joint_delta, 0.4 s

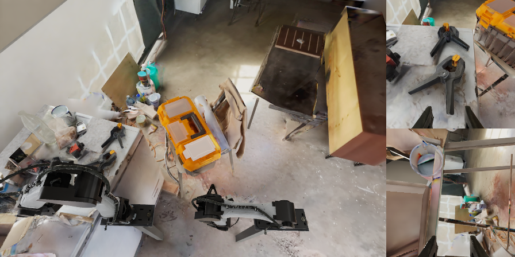R joints 84 194 73 86 87 117, 194 -60 -228, 100 -5 -3, -4 -14 -99, 36. L joints 92 86 45 -70 57 113, 135 484 118, 84 -16 -51, -18 -98 1, 36. Camera -151 34 910, 54 2 -84, 3 -100 -1

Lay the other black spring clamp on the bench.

done
